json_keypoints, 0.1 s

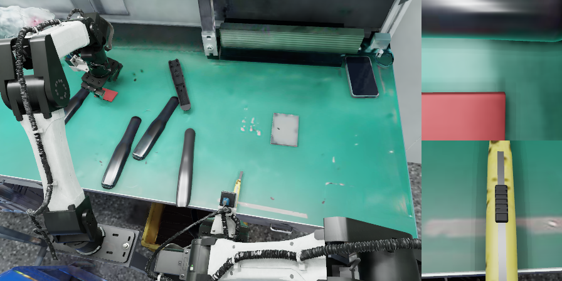R 94 55 19, 70 -2 -71, -2 -100 0, 53. L 452 503 24, 8 22 -97, 97 -22 3, 75. Camera -83 -2 717, 48 17 -86, 19 -98 -9
{"right": {"points": [9.3, 56.8, 103.9, 94.7, 90.8, 18.6, 93.0, 18.3, 18.9]}, "left": {"points": [442.7, 476.8, 140.9, 498.2, 493.0, 25.5, 405.5, 514.0, 23.1]}}

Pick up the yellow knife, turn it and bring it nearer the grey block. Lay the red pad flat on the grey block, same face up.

{"right": {"points": [13.5, 54.8, 97.7, 99.1, 88.1, 12.6, 98.0, 16.5, 13.5]}, "left": {"points": [435.6, 480.5, 128.1, 485.6, 492.3, 10.0, 394.4, 513.8, 10.7]}}
